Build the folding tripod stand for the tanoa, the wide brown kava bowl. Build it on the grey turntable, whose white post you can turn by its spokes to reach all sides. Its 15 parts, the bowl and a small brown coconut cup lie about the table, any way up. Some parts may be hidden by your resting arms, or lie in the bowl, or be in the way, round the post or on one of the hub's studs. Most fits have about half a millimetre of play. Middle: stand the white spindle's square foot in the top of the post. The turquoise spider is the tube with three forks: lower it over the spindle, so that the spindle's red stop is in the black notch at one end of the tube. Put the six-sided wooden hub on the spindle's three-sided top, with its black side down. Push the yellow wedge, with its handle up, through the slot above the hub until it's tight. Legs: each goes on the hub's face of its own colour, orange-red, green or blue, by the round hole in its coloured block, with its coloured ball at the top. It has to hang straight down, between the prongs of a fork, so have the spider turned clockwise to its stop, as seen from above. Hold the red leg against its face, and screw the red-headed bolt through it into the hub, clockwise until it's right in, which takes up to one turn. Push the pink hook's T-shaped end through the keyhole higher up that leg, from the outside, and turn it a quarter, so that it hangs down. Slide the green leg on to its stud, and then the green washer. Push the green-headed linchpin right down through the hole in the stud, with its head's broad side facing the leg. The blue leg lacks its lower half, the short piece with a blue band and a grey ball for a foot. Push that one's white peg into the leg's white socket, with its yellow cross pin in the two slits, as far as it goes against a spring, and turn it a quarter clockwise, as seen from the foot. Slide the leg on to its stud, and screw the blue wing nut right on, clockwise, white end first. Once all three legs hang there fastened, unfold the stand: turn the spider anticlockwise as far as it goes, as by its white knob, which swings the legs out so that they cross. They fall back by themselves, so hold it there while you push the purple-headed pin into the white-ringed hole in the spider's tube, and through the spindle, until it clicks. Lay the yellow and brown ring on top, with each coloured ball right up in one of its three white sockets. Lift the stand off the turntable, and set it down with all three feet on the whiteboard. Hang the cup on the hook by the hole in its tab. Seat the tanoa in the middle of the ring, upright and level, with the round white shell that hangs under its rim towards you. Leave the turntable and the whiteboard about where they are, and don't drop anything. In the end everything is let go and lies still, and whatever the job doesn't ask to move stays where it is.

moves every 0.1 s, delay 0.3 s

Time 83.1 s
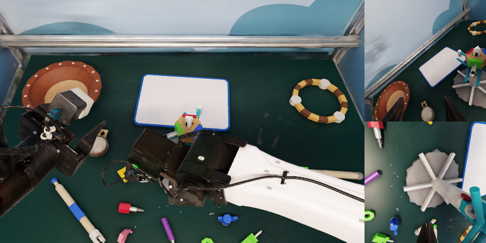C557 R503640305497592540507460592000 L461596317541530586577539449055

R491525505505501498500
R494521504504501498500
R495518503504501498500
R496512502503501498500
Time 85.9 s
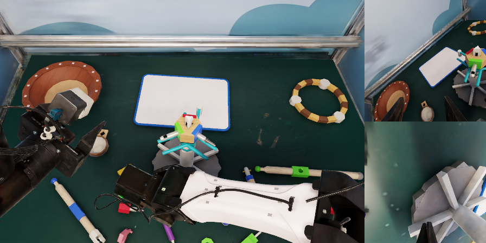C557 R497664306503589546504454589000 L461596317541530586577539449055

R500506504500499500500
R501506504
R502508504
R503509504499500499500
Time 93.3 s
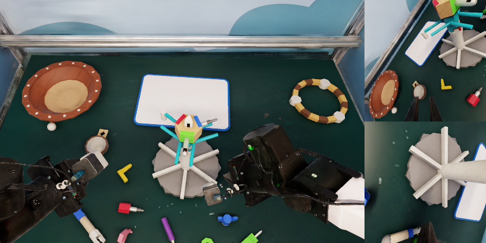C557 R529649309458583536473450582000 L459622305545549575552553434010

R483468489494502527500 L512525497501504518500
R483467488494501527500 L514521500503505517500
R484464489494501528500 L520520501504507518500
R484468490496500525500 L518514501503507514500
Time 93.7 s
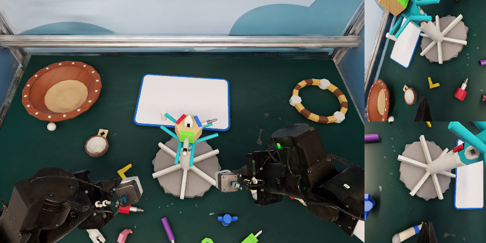C557 R533642308448575541498451587000 L469633300542563565528559425000

R485464489497500527500 L523515503504509516500
R486462489496500528500 L527511506505510516500
R486465491498498525500 L525503506506508511500
R487460491499498527500 L528505509506510512500
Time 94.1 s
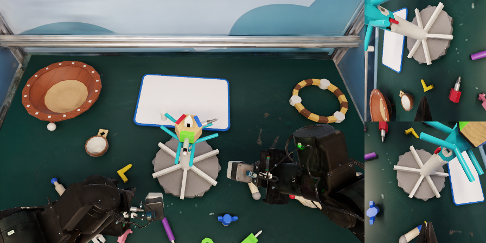C557 R535638308442569543515457589000 L475642298535571561510562422000

R487459489498498528500 L530506511507510513500
R487462490500497525500 L527504510506509511500
R487456490500496527500 L529508512505509511500
R489455489500496529500 L529509515505508510500
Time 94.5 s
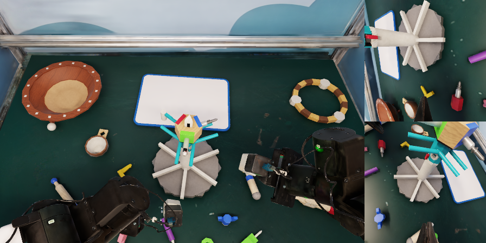C557 R538634307436561546530465589000 L482647300531575559492564423000

R489459491501495525500 L525507513505506508500
R490456489502494526500 L520511514504505506500
R492455489503494526500 L515511515503503504500
R492458489504493523500 L513509514503501503500
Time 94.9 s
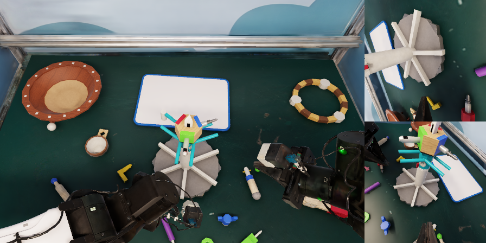C557 R541628307431552551545476586000 L491652303527577558477563426000

R491460489504492521500 L508510510
R490461488505491519500 L503508506502500501500
R491461489506491518500 L500509504
R491465489506491516500 L496513502
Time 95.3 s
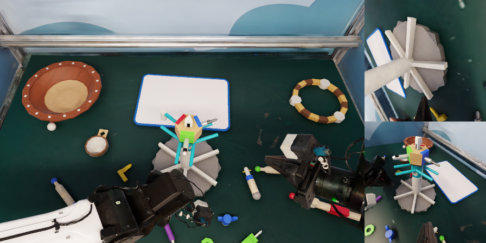C557 R545622307427541555555486583000 L496656306525578558471563428000

R489468489507490513500 L494515500499499504500
R489470488507489511500 L493513500499499504500
R490471489508490510500 L494510500499499504500
R491471490508490510500 L494508500500499503500
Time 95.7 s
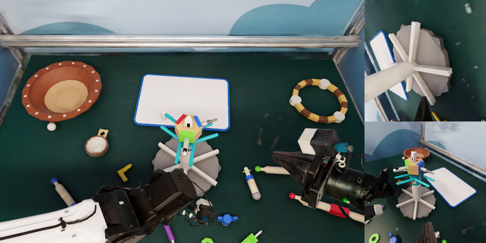C557 R547617306425533558559493580000 L497657307527576559472565429000

R491470490508490509500 L494508500500499503500
R489472490508490508500 L494508500500499503500
R487474489508489507500 L494508500499499504500
R485475489509489505500 L495505500
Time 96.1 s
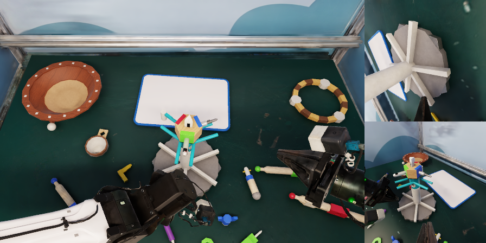C557 R549615307425529559561497579000 L497658307527576559472565429000

R486476489510489505500 L497503500
R486476489510489504500 L498501499
R486477489509489504500
R487480491508490504500
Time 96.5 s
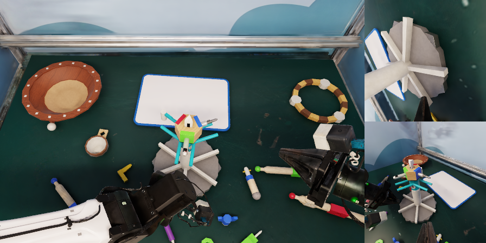C557 R549614307425527560562500578000 L496660307525577559471564429000

R490483492507492503500
R492487494505493502500
R495492496503496501500
R497496498 L501499500
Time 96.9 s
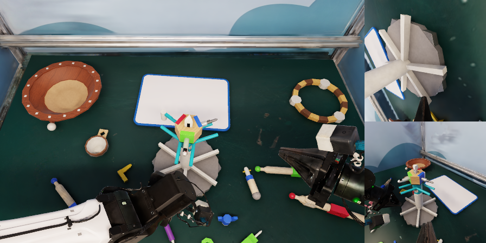C557 R548611305421523557559497581000 L496660307524577559471563428000

R499497500 L502498500
L502498500
L502498501
R501502501 L501498501
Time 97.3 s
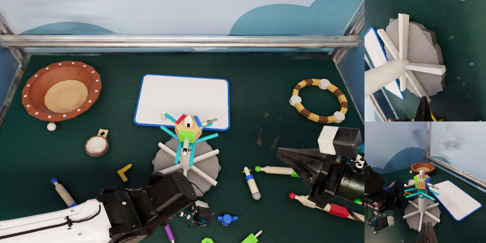C557 R546608304418519554554495584000 L495660307523578558470563428000

R501503501 L501498501
R501503501 L502498500
R501503501 L502498501
R501503501 L502498501
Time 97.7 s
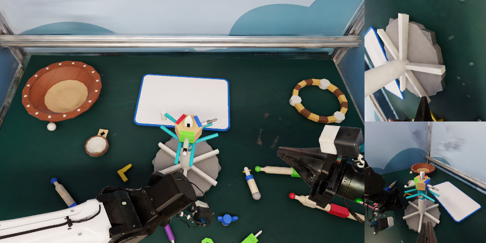C557 R546607304418519554554494584000 L495660307523578558470563428000

R501503501 L501498501
R501503501
R501503501
R501502501 L503505502501500498500
R501502501 L506511504502501497500
R501502500 L505517505
R501502500 L501521503500500499500
L498519502
L499516501
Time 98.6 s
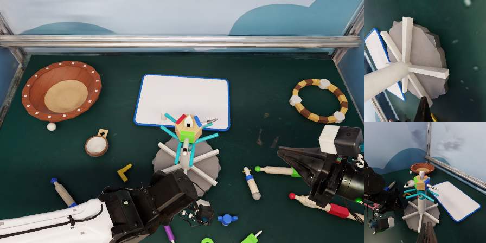C557 R546608304418519554554495584000 L497661308525577559472564429000

L498515500
L497515499499501501500
L496515499
L496515499
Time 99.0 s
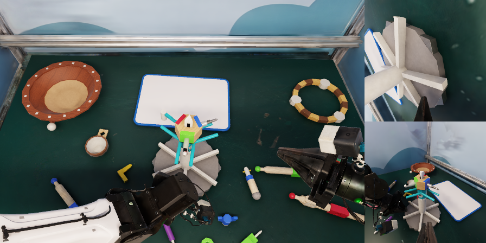C557 R546608304418519554555495584000 L498665309525576560472565429000

L496514498
L496511498
L496508498
L496507498
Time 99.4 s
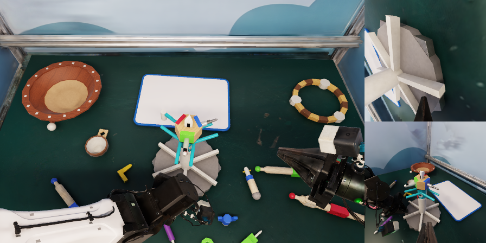C557 R546608304418519554555495584000 L497668309524577560472564429000

L496507497
L496508497
L496507497
L498504498
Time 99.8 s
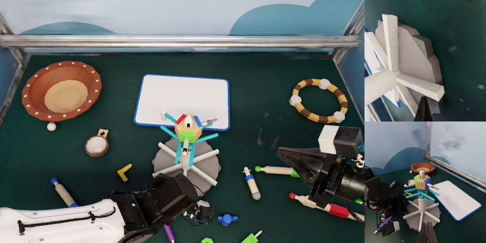C557 R546608304418520554555495584000 L497668309524576560472565429000

hold
hold
hold
L502502497500494501500
